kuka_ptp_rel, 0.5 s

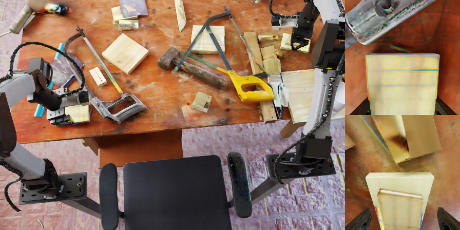R joints -12 143 128 -74 0 -80, 474 -499 26, 1 -1 -100, 93 -36 1, 84. L joints -1 92 49 -46 17 85, 251 348 18, 0 -29 -96, -100 -6 2, 73. Camera -223 21 983, 41 -2 -91, -9 -100 -2

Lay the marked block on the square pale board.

R: PTP_REL {A1 -0.28, A2 0.07, A3 0.47, A4 -0.26, A5 -1.14, A6 -0.54}
R: GRIP(87.6)
L: PTP_REL {A1 0.00, A2 0.34, A3 0.17, A4 0.04, A5 0.21, A6 0.12}
L: GRIP(31.8)
